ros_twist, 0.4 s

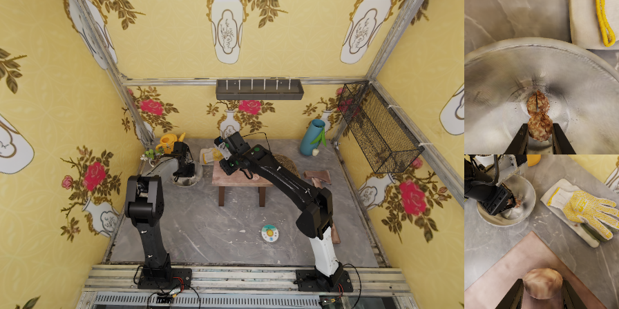R 403 75 216, 44 44 -78, 70 -72 -1, 35. L 467 282 46, 36 -2 -93, -2 -100 2, 21. Camera -95 25 890, 63 3 -77, 1 -100 -2

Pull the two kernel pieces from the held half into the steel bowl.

right_twist: {linear: {x: 0.000, y: 0.000, z: 0.000}, angular: {x: 0.00, y: 0.00, z: 0.00}}
right_gripper: {position: 0.029}
left_twist: {linear: {x: 0.000, y: 0.000, z: -0.001}, angular: {x: 0.00, y: 0.00, z: 0.00}}
left_gripper: {position: 0.016}
